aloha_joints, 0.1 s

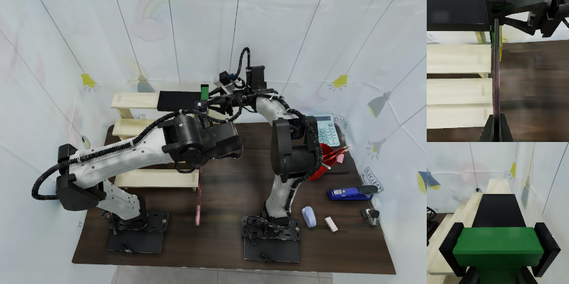R joints 12 104 75 -14 -77 -43, 369 13 238, -4 99 -15, 100 4 1, 34. L joints -71 81 87 -82 -38 -68, 186 12 272, 65 2 -76, 3 -100 0, 6. Camera -166 -42 855, 51 3 -86, 6 -100 0
[-1.232, 1.413, 1.527, -1.432, -0.665, -1.181, 0.06, 0.202, 1.821, 1.314, -0.249, -1.347, -0.746, 0.36]

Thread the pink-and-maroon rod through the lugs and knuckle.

[-1.215, 1.418, 1.527, -1.413, -0.664, -1.162, 0.00, 0.197, 1.820, 1.312, -0.246, -1.344, -0.744, 0.00]
